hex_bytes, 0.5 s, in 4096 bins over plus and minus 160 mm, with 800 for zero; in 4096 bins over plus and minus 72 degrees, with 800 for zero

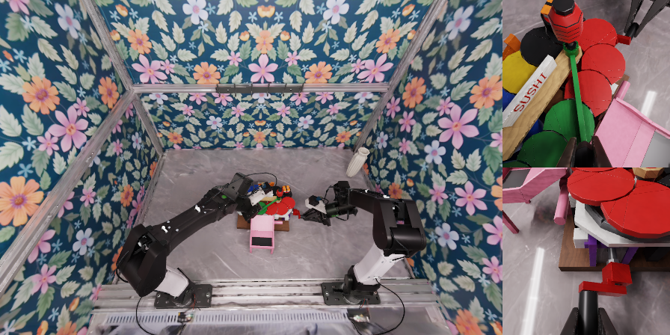R 238 818 399, -82 57 1, 7 8 99, 15. L 31 727 395, 57 77 29, 45 0 -89, 14. Camera 883, 0 77 64, 100 0 0

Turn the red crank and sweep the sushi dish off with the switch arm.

7268BF87284C7DD866E8B800800800800800800EC2
